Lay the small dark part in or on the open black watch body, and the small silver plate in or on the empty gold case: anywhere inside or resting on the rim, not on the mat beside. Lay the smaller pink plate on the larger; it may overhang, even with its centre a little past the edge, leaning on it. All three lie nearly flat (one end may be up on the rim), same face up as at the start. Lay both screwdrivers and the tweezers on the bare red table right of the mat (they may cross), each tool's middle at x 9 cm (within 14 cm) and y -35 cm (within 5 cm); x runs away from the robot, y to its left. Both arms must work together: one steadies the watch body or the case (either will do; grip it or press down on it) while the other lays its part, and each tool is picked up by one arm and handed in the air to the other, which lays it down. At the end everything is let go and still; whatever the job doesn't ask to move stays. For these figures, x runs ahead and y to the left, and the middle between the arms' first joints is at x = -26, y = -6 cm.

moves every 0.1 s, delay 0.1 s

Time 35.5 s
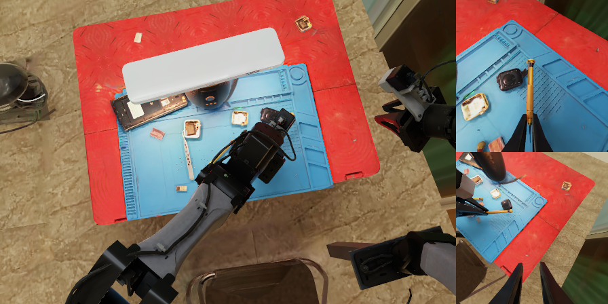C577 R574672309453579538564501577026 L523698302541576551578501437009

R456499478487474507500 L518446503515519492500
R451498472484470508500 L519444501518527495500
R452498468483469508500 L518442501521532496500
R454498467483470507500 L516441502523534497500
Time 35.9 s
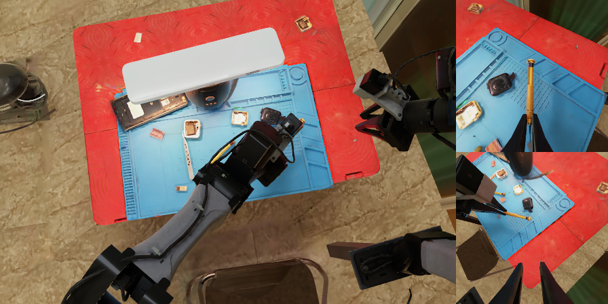C577 R562674305444581515545514588026 L526696300549575544565501424009

R457498467483471507500 L517440502525536498500
R465498476488476505500 L518439501526537498500
R473498485493481504500 L518440500526538498500
R484496490496488504500 L514448498523537500500
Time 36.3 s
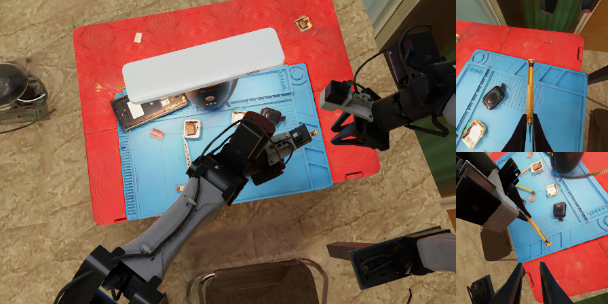C577 R551676299442580488519528594026 L528692298559574533536512408009

R490494492497493504500 L511457495520537501500
R493494492497496504500 L506469495517532503500
R493494492497497504500 L502481495514527505500
R493494492497498504500 L501488498510518503500
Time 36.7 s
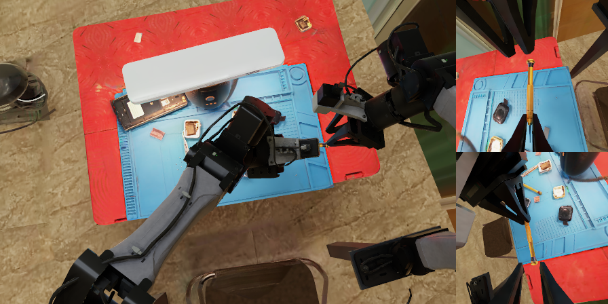C577 R549676299443580484513528595026 L530684296565573521504524403009

R493494493497498504500 L502491501507511501500
R494495494497498503500 L503489504506506498500
R496496496498499502500 L505485507506503496500
R498498497 L506482509507502495500
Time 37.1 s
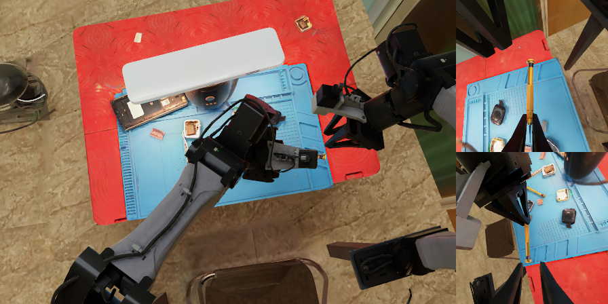C577 R547675297441578482511530595026 L529686293562577515491526404009

L507482510507502494500
L506482510506501494500
L506484509506501495500
L506486507505500496500
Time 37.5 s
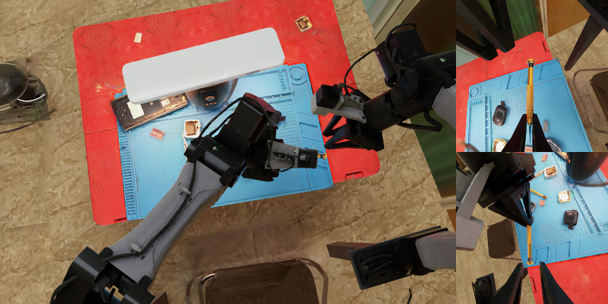C577 R547674297440578481510531594026 L529684295564575516491528404009

L504489505504500497500
L503492502503500498500
L502494501
L500495500
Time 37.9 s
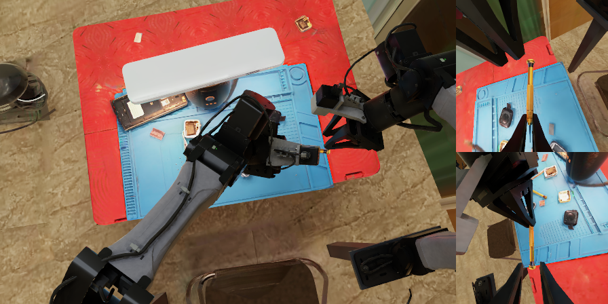C577 R547674297440578481510531594026 L530683296566573518491531405009

L500496499
L500497498
L500497498
L499497499
L499497499
L499498499
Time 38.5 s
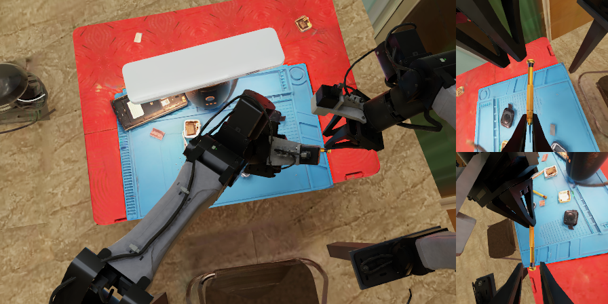C577 R547674297440578481510531594026 L531682296566573518491532406009

hold
L499502499
L499503499
L499503499
L499503499
L499503499
R494507504503500501500 L499503499
R487513507506500502500 L498503499
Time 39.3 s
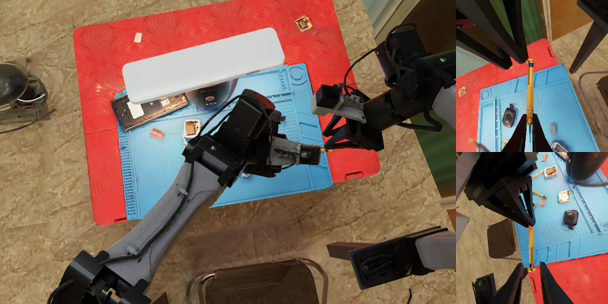C577 R547675297440578481510531594026 L531681296566573519491532406009

R482520504505500502500 L499503499
R479522503504501501500 L499503499
R484518500502502501500 L499503499
R489514498499502500500 L498502500
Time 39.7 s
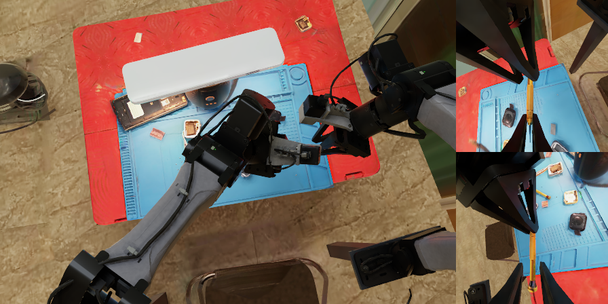C577 R542680294440578480507530595026 L531681296566573519491532406009

R495509501 L499502500
R497505504
R498504504
R498504504
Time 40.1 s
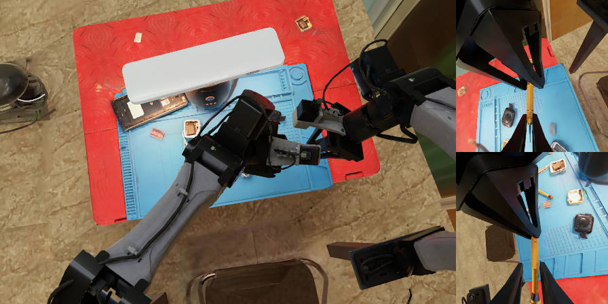C577 R540682293441578479508532595026 L531682296566573519491532406009

R498504503
R499504503
R499504503
R499502502
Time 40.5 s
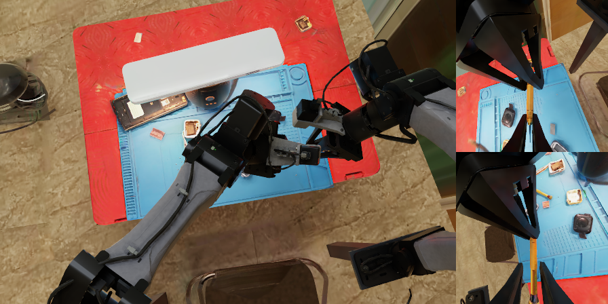C577 R540683294440578480509531595026 L531682296566573519491532406009

R499502502
hold
R500501500500501500493
R500500499500500500493
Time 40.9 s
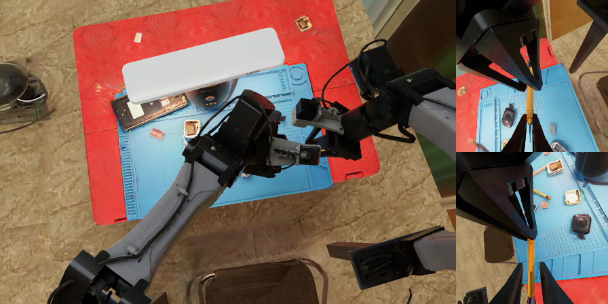C577 R540683294440578481509531595024 L531682296566573519491532406009

hold
hold
hold
hold
R500498500501500500487
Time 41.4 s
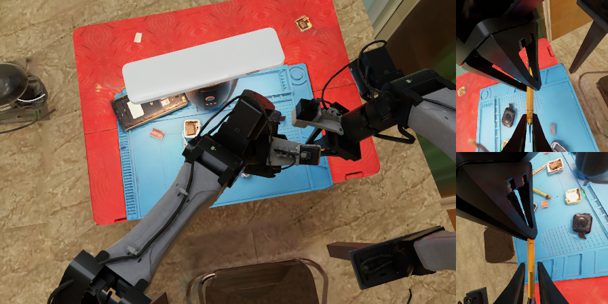C577 R540684294440578480510531594020 L531682296566573519491532406009

R500498500500500500487
R500498500500500500495
hold
hold
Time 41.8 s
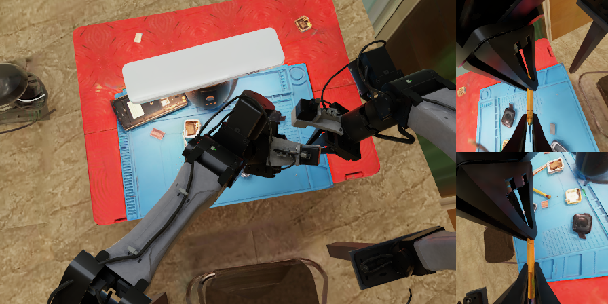C577 R540684294440578480510531595009 L531682296566573519491532406009

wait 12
L500500500499500500514
L499501500499500500514
L500501500500500500509
hold
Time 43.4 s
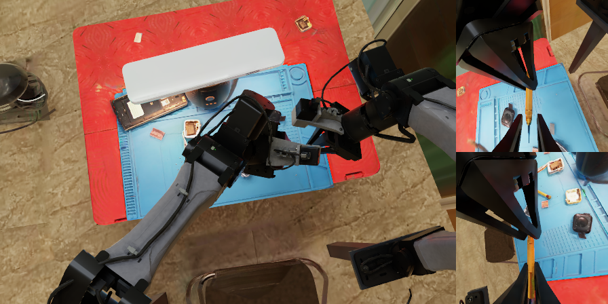C577 R540683294441578480510532594009 L530682296566573518491532406022

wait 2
L496495498
L493489496499501499500
R508501496499500500500 L488482497501501499500
R517501492497500499500 L483474498502500498500
R525501497500500500500 L475476500502493495500
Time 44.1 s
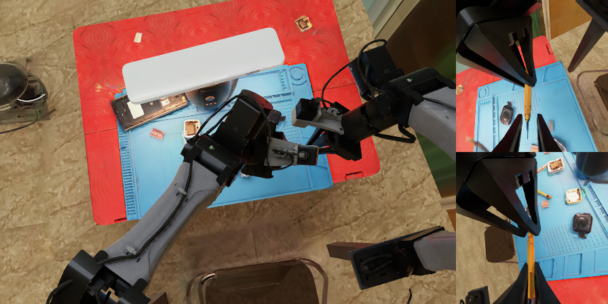C577 R540683294441578480510532594009 L529682296565574518491531405022

R530503502503500501500 L470485499500486492500
R526508524509506500500 L460502495495477492500
R519512544514512499500 L455511498492470491500
R518517566517520498500 L453512500491465491500
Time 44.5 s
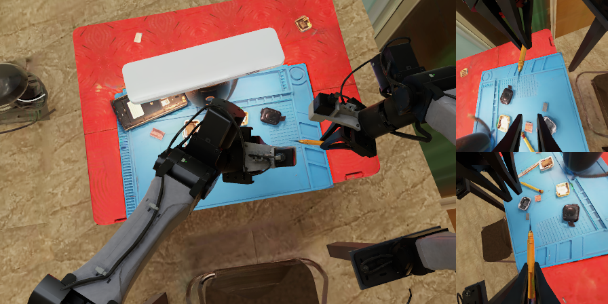C577 R548682298439578486514528595009 L517682293563574524505527404022

R521521582518528496500 L453509503492463491500
R525525587516534494500 L456504505493462491500
R526527586514538493500 L457501506493462491500
R526526581513539493500 L459502507494464490500
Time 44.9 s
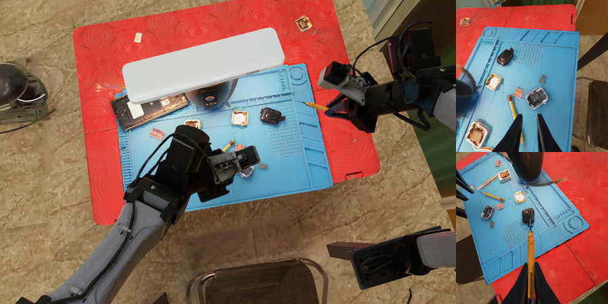C577 R552685318440579513537513592009 L500691289555576534538513409022

R528524579513540493500 L461504507495466491500
R528524568511537493500 L472511504495474493500
R527525558509533494500 L483515501495481495500
R522528540506524495500 L492507503499489495500
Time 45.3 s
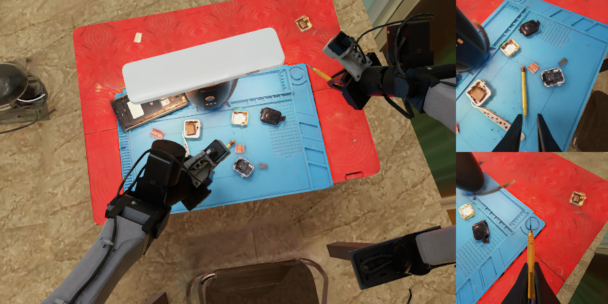C577 R557691336452580537565504576009 L488696287546578542564503423022

R517531528504516496500 L496502505501493496500
R515533514501510496500 L498498506502495497500
R513532507499507496500 L499498506502496498500
R512524506500505496500 L499499505502496498500
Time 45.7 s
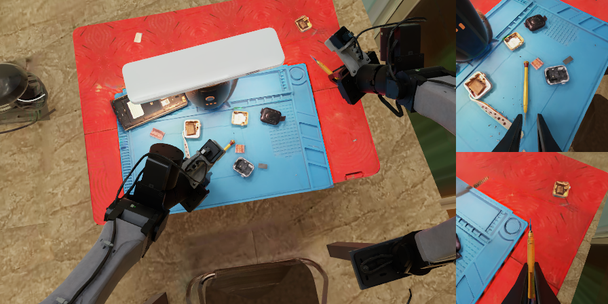C577 R560698341458580542574503567009 L487698287546578543568501427022

R511516508502505496500 L499499505502497498500
R511512509503505496500 L499499503502498499500
R511512509503505496500 L499499502
R511511509502504496500
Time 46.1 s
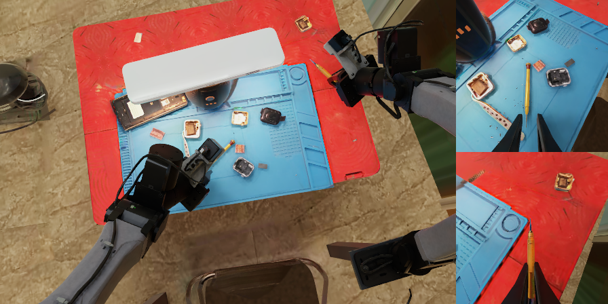C577 R560700340459581542575504566009 L487697288546577545569501428022

R510511509502504496500
R509510507502504497500
R507506506502503498500
R505502505
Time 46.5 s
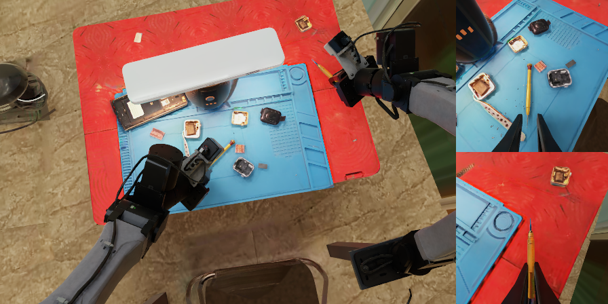C577 R562703341463582543577501564009 L487697288545577545570501429022

R502499504
R500499502
hold
hold
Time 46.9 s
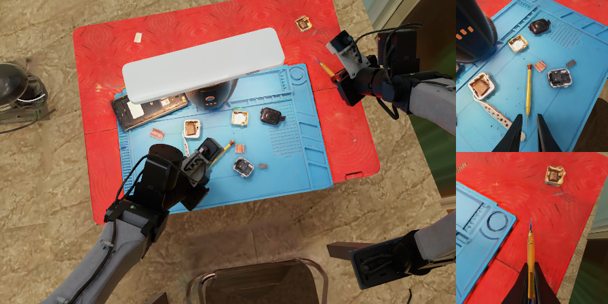C577 R563703343464582545577500563009 L487697288545577545570501429022

hold
R499500499500500500504 L503507501
L506514502499500500500
R499500499500500500505 L507519504
L507524505
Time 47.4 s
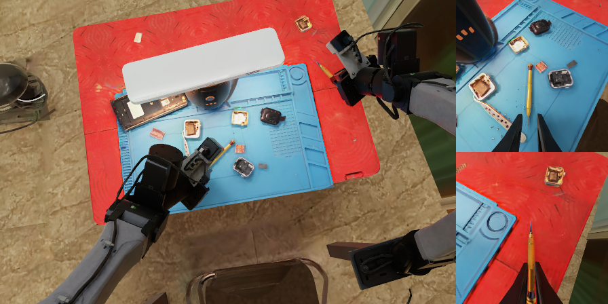C577 R563703343464582545577500563012 L487698289545576546570501429022

R500500499500500500508 L504520505499499500500
R500500499500500500508 L503513506
R500491501502500501500 L503508505
R499482503505500501500 L503506503
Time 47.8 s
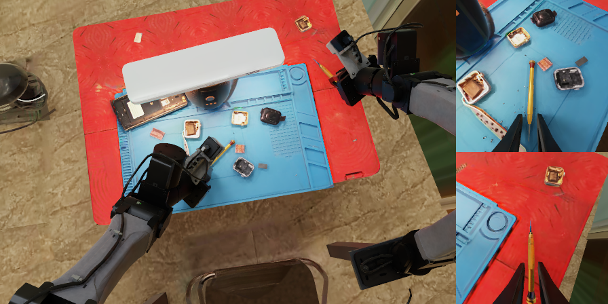C577 R563703343464582545578500563021 L488703290545577546571501430022

R499476504506500501500 L503506502
R499470506508499501500 L503505501
R499469506509500501500 L503506500
R499471505508499501500 L503506500
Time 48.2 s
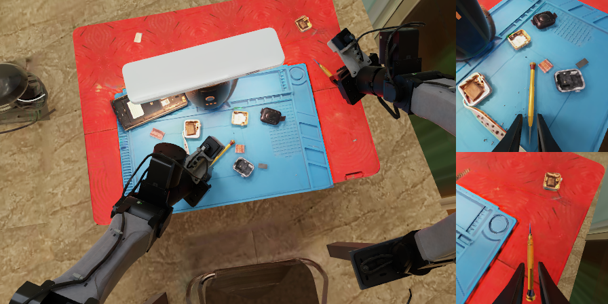C577 R563700343463580547578498563021 L488703291545576546571501430022

R499478503506499501500 L503505500
R500483503505500501500 L502503500
R499485502504499501500 L501503499
R499485502504499501500 L501503499
